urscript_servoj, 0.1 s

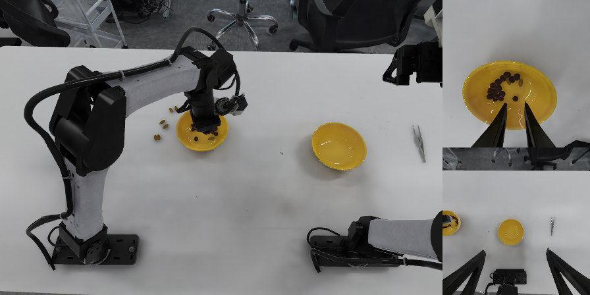R joints -14 78 99 -85 -7 -12, 276 -356 322, 47 1 -88, 0 -100 -1, 92. L joints -39 121 96 -63 1 34, 323 52 65, 3 -3 -100, -95 -30 -2, 24. Camera -81 2 715, 46 1 -89, 1 -100 -1
servoj([-0.2449, 1.3556, 1.7350, -1.4777, -0.1207, -0.2051]) # right
rq_move(0) # right
servoj([-0.6730, 2.1139, 1.6683, -1.0920, 0.0134, 0.5955]) # left
rq_move(188) # left

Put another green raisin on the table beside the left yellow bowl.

servoj([-0.6860, 2.1371, 1.6481, -1.0673, 0.0244, 0.6432]) # left
rq_move(186) # left
